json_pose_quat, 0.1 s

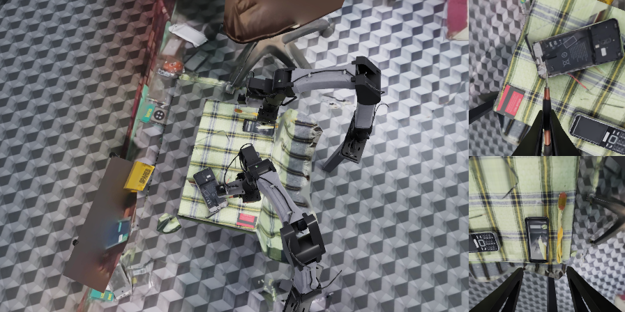R 357 -209 96, 13 4 -99, 19 -98 -2, 68. L 323 96 64, 23 25 -94, 57 -82 -7, 11. Camera 249 327 1296, 12 -27 -95, -92 -40 0
{"right": {"position": [0.357, -0.209, 0.096], "rotation": [0.016, -0.993, -0.095, -0.068], "gripper": 0.068}, "left": {"position": [0.323, 0.096, 0.064], "rotation": [0.085, -0.941, -0.290, -0.151], "gripper": 0.011}}

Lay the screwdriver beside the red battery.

{"left": {"position": [0.306, 0.114, 0.028], "rotation": [0.090, -0.886, -0.420, -0.174], "gripper": 0.000}}
